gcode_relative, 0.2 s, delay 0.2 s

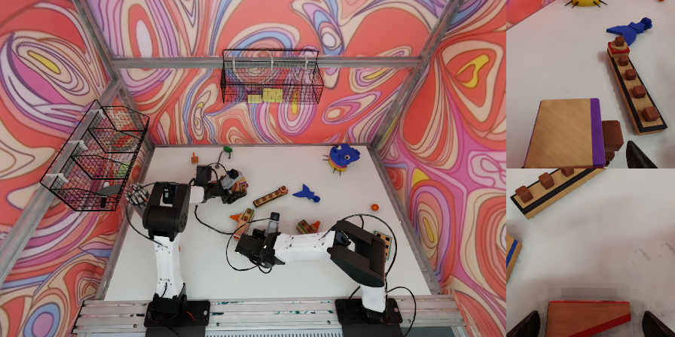R 250 -6 34, 70 -15 -70, -24 -97 -2, 83. L 451 110 49, 30 -86 -41, -94 -33 0, 61. Camera -116 69 891, 63 -1 -78, -1 -100 0

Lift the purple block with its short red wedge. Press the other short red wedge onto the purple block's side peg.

T1 G91 G1 X0.2 Y-0.1 Z0.3 A0.0 B0.0 C0.0 S83.7
T2 G91 G1 X-1.3 Y0.0 Z-2.0 A-0.2 B0.2 C-0.1 S61.3
